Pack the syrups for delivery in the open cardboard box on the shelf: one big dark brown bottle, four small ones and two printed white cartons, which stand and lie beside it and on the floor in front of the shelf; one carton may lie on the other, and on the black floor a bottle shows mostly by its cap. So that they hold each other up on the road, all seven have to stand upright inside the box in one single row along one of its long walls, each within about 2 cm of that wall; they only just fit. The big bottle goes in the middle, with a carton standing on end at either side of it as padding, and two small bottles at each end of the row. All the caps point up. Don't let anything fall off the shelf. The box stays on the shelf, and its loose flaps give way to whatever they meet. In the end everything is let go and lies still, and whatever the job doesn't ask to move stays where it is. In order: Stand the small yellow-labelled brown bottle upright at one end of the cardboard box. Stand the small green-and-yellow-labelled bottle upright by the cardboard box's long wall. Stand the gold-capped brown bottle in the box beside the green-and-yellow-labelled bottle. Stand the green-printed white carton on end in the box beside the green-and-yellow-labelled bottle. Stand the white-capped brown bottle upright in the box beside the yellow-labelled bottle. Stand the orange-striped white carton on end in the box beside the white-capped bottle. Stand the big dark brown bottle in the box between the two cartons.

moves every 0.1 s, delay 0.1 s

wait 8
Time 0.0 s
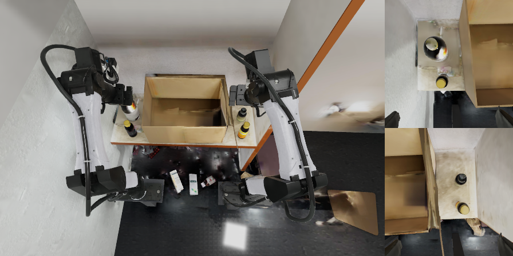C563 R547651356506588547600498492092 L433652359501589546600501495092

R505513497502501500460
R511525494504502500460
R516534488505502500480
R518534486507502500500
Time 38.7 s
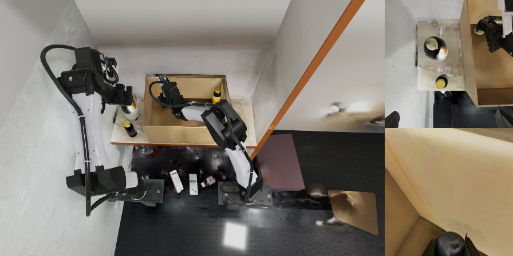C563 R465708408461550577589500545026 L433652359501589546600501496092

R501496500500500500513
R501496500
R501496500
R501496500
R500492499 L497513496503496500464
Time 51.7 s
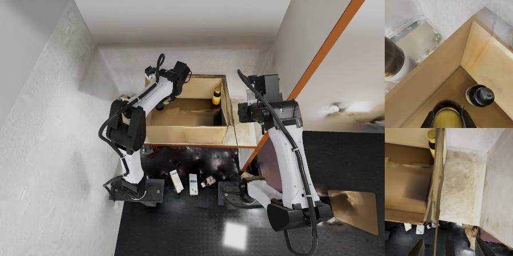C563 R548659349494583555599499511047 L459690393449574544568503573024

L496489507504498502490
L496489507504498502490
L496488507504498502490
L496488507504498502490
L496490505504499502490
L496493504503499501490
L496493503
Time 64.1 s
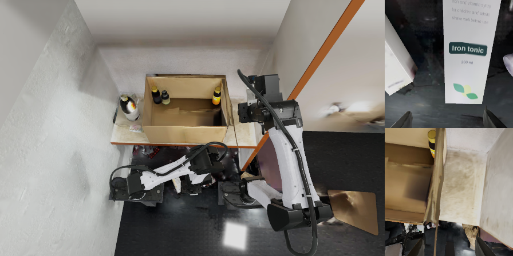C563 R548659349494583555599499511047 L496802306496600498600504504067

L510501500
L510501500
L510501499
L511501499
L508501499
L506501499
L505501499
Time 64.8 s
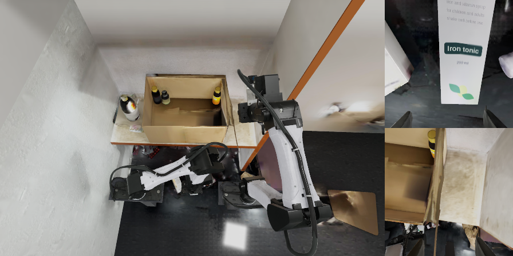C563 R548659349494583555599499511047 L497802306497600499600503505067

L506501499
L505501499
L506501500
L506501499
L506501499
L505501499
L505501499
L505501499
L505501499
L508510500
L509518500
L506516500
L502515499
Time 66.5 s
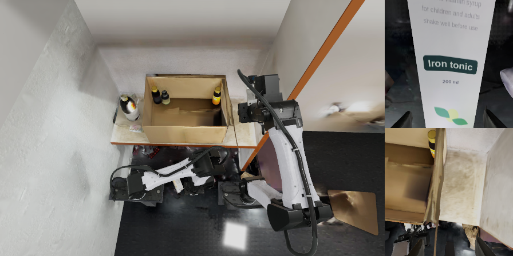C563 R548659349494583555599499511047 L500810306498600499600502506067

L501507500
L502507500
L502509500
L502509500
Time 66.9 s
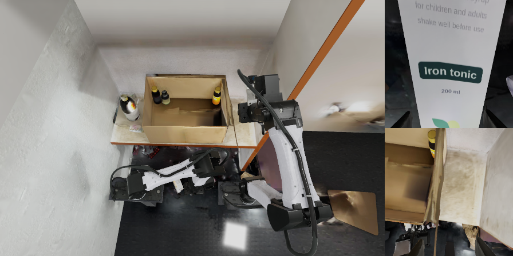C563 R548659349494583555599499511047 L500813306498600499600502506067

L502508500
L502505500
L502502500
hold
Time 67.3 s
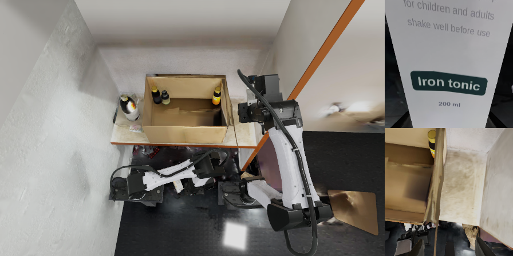C563 R548659349494583555599499511047 L500815306498600499600502506067

hold
L501501500500500499460
L501501500500500499460
L500501499500500500460
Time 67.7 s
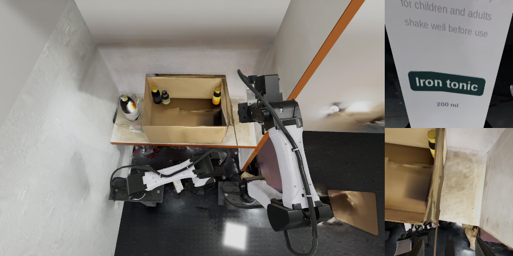C563 R548659349494583555599499511047 L501815307498600499600502506046

L499500499499500500460
L500500499499500500460
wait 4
L500485499
L500470499
L501458489501505499490
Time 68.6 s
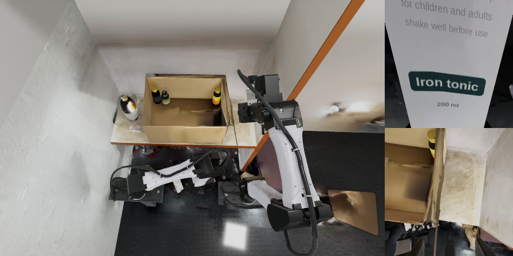C563 R548659349494583555599499511047 L500814306498600499600502506045

L506452481502511498490
L502463461502522497490
L495476448501529498490
L491496455501526499490
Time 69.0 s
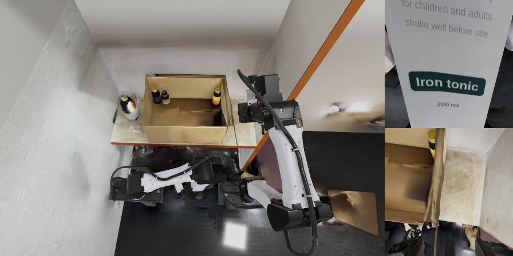C563 R548659349494583555599499511047 L498803300498600500600502495045

L495508470501521498490
L501521489501511498490
L493530498501506501490
L497529501501503501490
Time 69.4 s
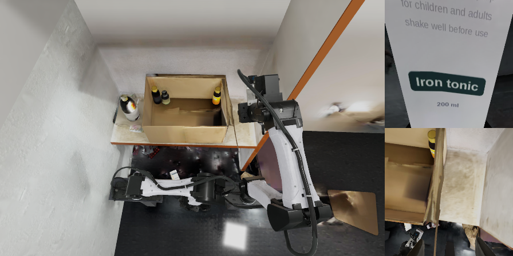C563 R548659349494583555599499511047 L495805287499600500596501471045

L500525501
L502514501
L501506501
hold
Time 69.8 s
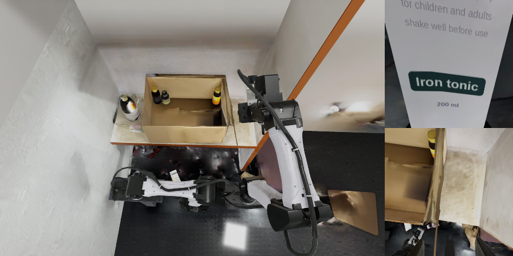C563 R548659349494583555599499511047 L494814287498600500595502470045

L502500501
hold
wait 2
L500499501
L500498501
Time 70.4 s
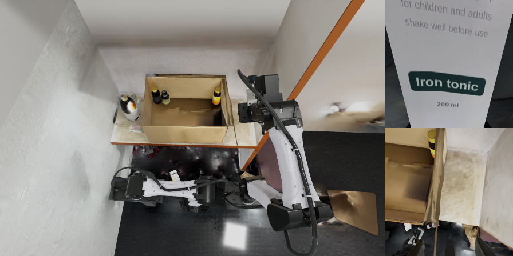C563 R548659349494583555599499511047 L494814287498600500595502470045

L500498501501502499524
L502498500501501499524
L502498500501501499520
hold
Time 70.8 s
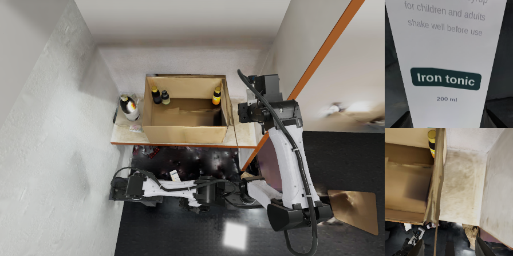C563 R548659349494583555599499511047 L495814287499600501595501469068

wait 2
L501494501
L500489500
L500478500500500500510
L505467500500500499510
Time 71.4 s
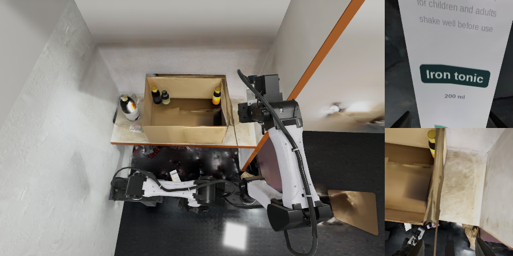C563 R548659349494583555599499511047 L493813287498600501595503468071

L512459499500500497505
L512457499
L512465512492500504500
L514474524483500510500
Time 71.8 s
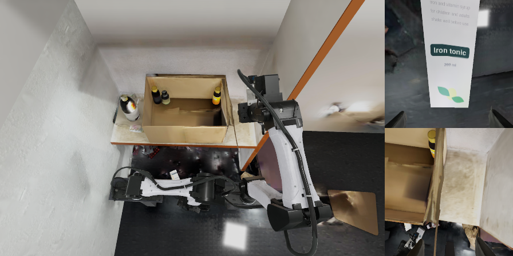C563 R548659349494583555599499511047 L495803287499600501595501468078

L523482539474499508500
L537486544469501500500
L538494536470504493500
L531504525472506490500
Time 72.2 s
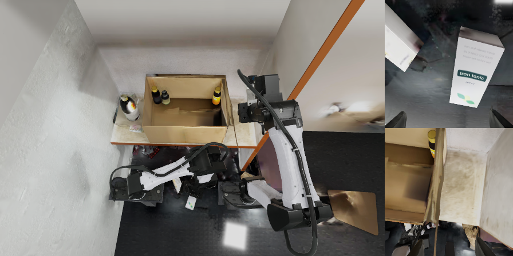C563 R548659349494583555599499511047 L496797302479596479595515474078

L515515508480506492500
L502521495486505495500
L499513491491503497500
L501505493494501498500
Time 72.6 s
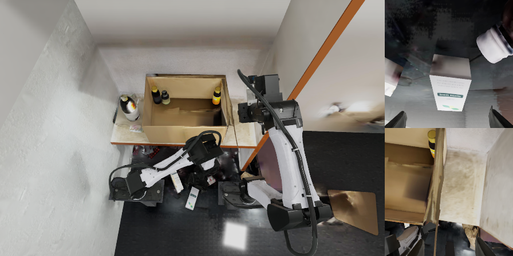C563 R548659349494583555599499511047 L501801307483592464594505468078

L503499496496499498500
L503499498496498498500
L502499497497498498500
L502499497497499499500
L502499497497499499500
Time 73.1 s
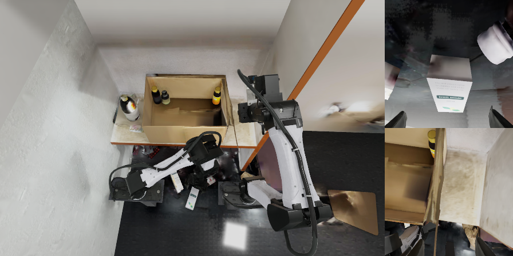C563 R548659349494583555599499511047 L501802306483591463594503466078

L501499498497498499500
L501499497497498499500
L501499497497498499500
L501499497497498499500
L501499497497498499500
L501499497497498499500
L501499498497499499500
L500499498
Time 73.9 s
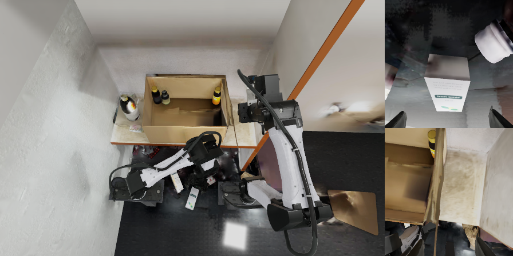C563 R548659349494583555599499511047 L502802306484591461594502467078

hold
hold
hold
hold
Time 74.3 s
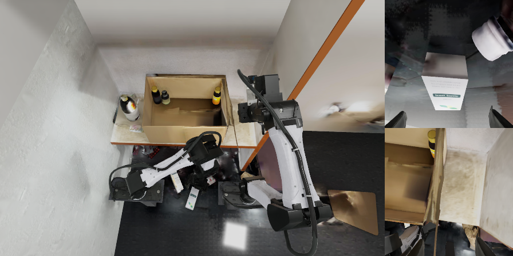C563 R548659349494583555599499511047 L502802305485591461594501467078

L499509501
L499518502500499501500
L499517502
L499516501
L501514503
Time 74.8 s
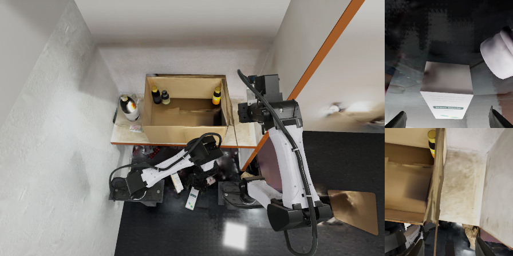C563 R548659349494583555599499511047 L501806305484590460594502467078

L502515503
L501513503
L502509503
L503508503
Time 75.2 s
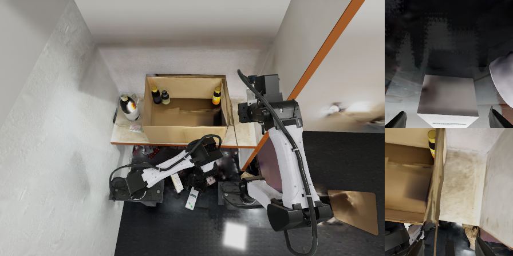C563 R548659349494583555599499511047 L501810305483590459594502467078

L503509504
L502511503
L501511503
L501509503
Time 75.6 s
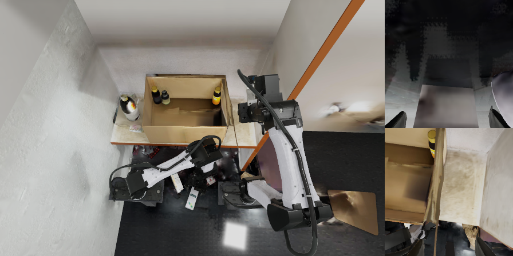C563 R548659349494583555599499511047 L501813305484590459594502467078

L502505503
L503503503
L503502503
L503502503
L503502503
L503502503
L503502503
L503502503
L503502503
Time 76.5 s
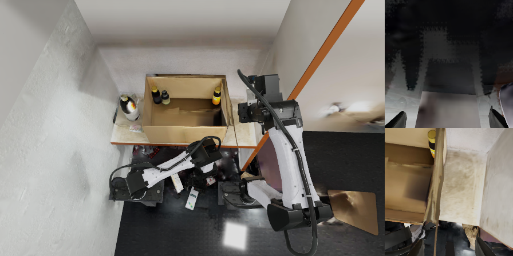C563 R548659349494583555599499511047 L501814305484590459594502467078

L502502503
L500502502
hold
hold
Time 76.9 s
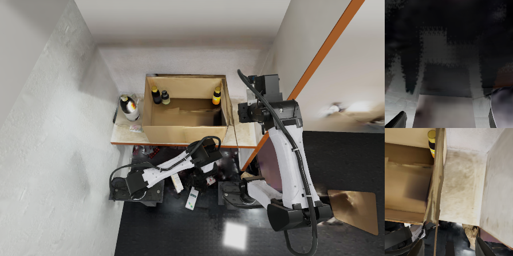C563 R548659349494583555599499511047 L502814306485590460594502467078

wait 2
L500500501500499500460
L500500500500499500460
L500500500500499500460
L500500500500499500460
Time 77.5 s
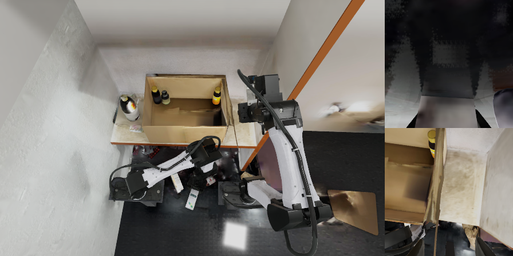C563 R548659349494583555599499511047 L502814306485590460595501468044

L500500500500499500460
L499500500500500500460
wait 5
L495486495
L491473490
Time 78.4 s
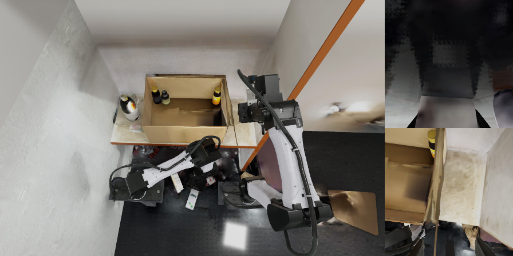C563 R548659349494583555599499511047 L501814306485590460595501468043

L489456488500504500490
L494445490501509498490
L498434498502516493490
L494427502503523490490
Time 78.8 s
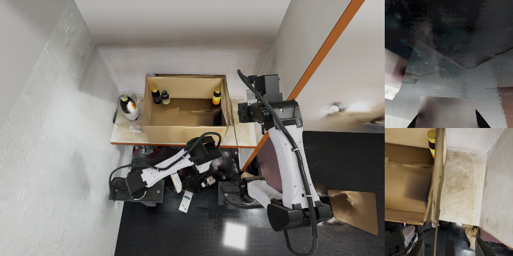C563 R548659349494583555599499511047 L493802301481589458594503465043

L487425508503524487490
L480426511502524486490
L480426515504522484490
L483425518507521483490
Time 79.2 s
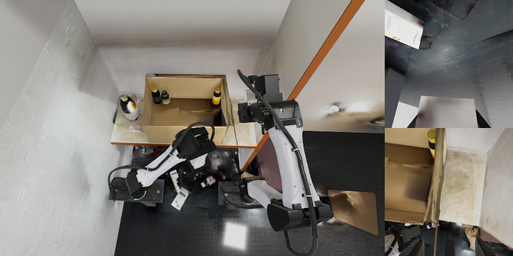C563 R548659349494583555599499511047 L487778302484591462585493448043

L497425522512523482490
L508426525516523482490
L519429528520523483490
L522431529521521486490
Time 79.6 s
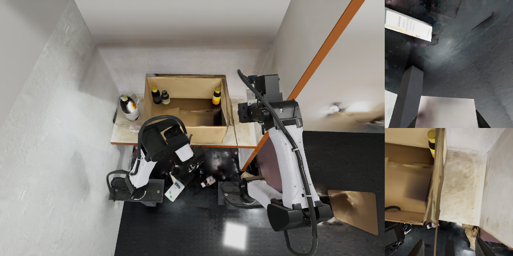C563 R548659349494583555599499511047 L485756308494596472573485433043

L522432528521518490490
L526429529520516492490
L529424528520512491490
L527421525519509492490
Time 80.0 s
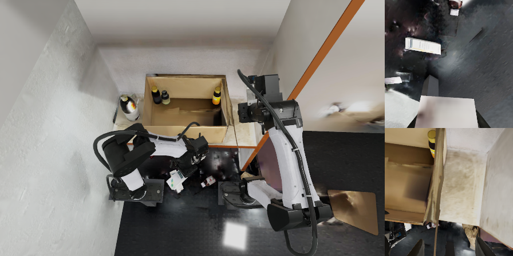C563 R548659349494583555599499511047 L491734315501599489560490420043

L520419521518505492490
L516417520518502492490
L512416522518498490490
L510416524518494487490
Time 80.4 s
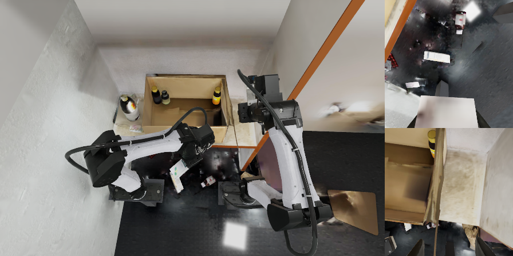C563 R548659349494583555599499511047 L497707322508600505555500416043

L507416525519491485490
L503415526519489483490
L499415529519486482490
L495415531520485480490
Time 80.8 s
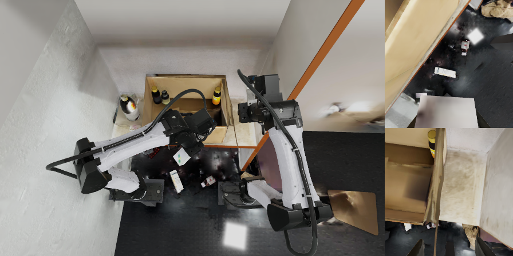C563 R548659349494583555599499511047 L500682329521595522560505420043

L491418535521483479490
L486420537522481479490
L482433549524478481490
L478446558526476483490
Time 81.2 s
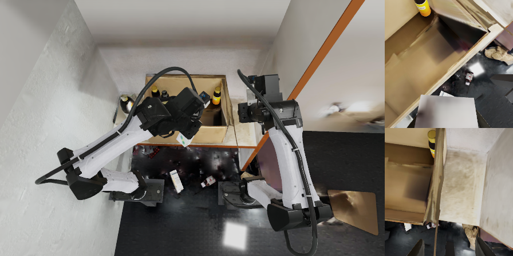C563 R548659349494583555599499511047 L500659341536582545574504433043

L471472564523474489490
L466495564520473493490
L463525557515475497490
L462540551511477498490
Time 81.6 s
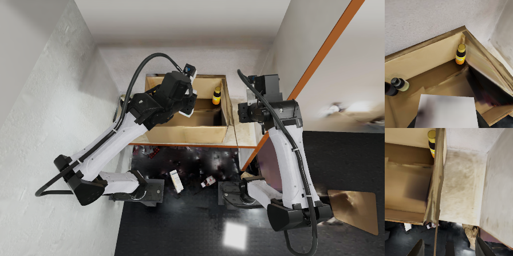C563 R548659349494583555599499511047 L496650362534562571589503454043

L462550543509479499490
L463552540508480499490
L464559536505481500490
L464562535504482499490
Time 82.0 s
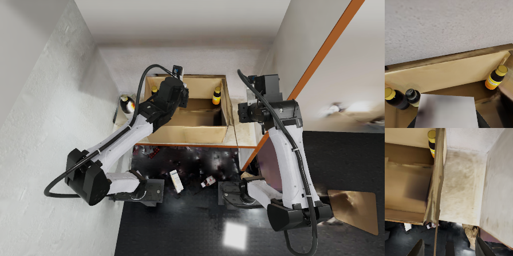C563 R548659349494583555599499511047 L486667383518547586598502479043

L469556530503485498490
L474551525502488498490
L484537518501493499490
L491527514499496500490
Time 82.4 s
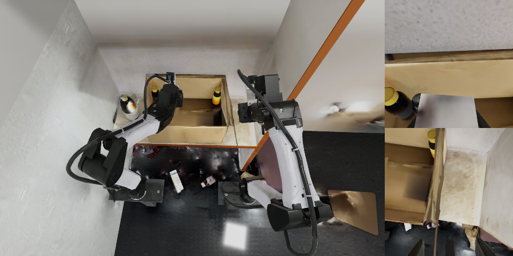C563 R548659349494583555599499511047 L478684394507542590600501492043

L496513507
L498504502
L500496500
L500495500
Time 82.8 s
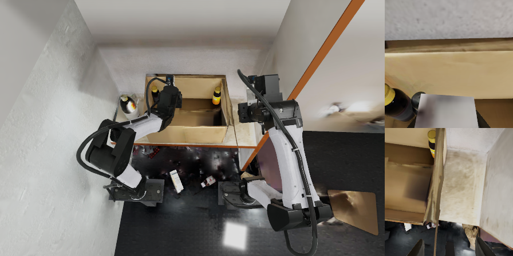C563 R548659349494583555599499511047 L476692398503544590600502496043

L500495500
L500495499
L500495500
L500495500
L500495500
L500495500
L500495499
L500495499
L500496499
L500499507
L500502515502499498490
L501508521
L503507523
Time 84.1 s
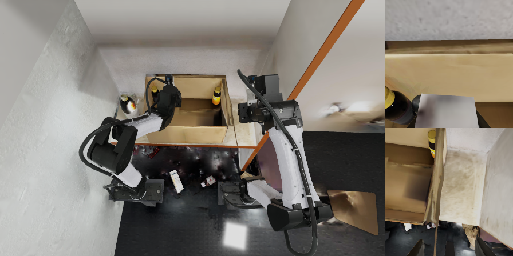C563 R548659349494583555599499511047 L475694400502544590600501497044

L504498519502501498490
L504497515503500498490
L504498514503501498490
L504501513
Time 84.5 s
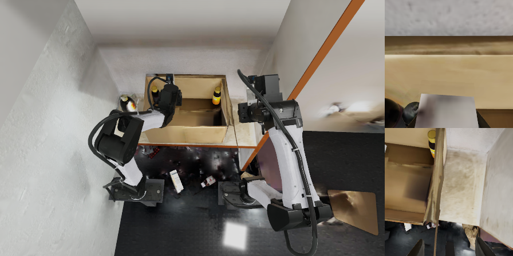C563 R548659349494583555599499511047 L475698405502544590600500498044

L503501511
L504498509
L504497508503501499490
L504499507
